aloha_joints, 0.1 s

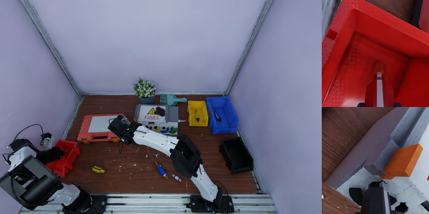R joints 60 124 109 -52 39 8, 340 73 141, 70 -6 -71, 47 -71 52, 26. L joints 54 82 50 -44 24 34, 218 487 80, 47 -7 -88, 25 -95 20, 26. Camera -117 -69 877, 64 1 -77, 0 -100 -1
[0.946, 1.428, 0.870, -0.773, 0.426, 0.596, 0.28, 1.055, 2.171, 1.910, -0.899, 0.689, 0.133, 0.29]

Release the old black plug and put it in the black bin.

[0.946, 1.428, 0.870, -0.773, 0.426, 0.596, 0.49, 1.072, 2.159, 1.929, -0.942, 0.695, 0.151, 0.15]
